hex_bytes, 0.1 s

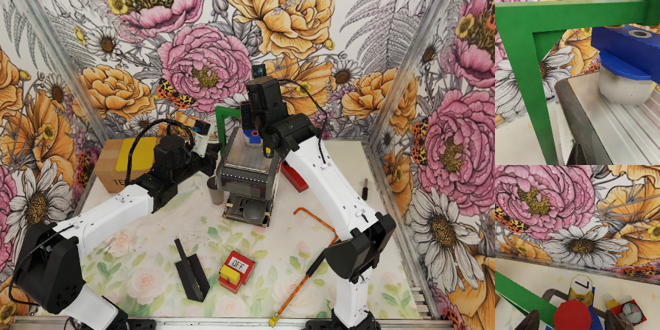R 21 473 592, -14 42 90, 99 1 15, 49. L -90 591 557, 58 24 78, 80 -1 -60, 0. Camera 883, 0 77 64, 100 1 0

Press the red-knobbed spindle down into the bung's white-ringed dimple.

8008008008008008007CC800800800804808802FFF
